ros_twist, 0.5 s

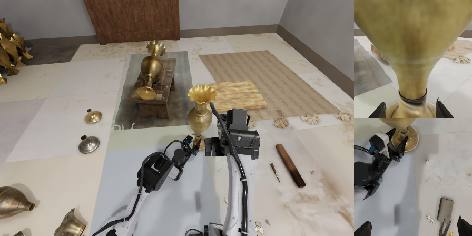R 267 -237 322, 48 0 -88, -3 -100 -1, 92. L 496 -185 74, 80 -60 10, -60 -80 0, 52. Camera -76 -66 891, 67 -2 -74, -6 -100 -4

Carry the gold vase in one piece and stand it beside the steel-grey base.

right_twist: {linear: {x: 0.000, y: 0.000, z: 0.000}, angular: {x: 0.00, y: 0.00, z: 0.00}}
right_gripper: {position: 0.092}
left_twist: {linear: {x: 0.025, y: -0.019, z: -0.001}, angular: {x: 0.00, y: 0.00, z: 0.00}}
left_gripper: {position: 0.051}
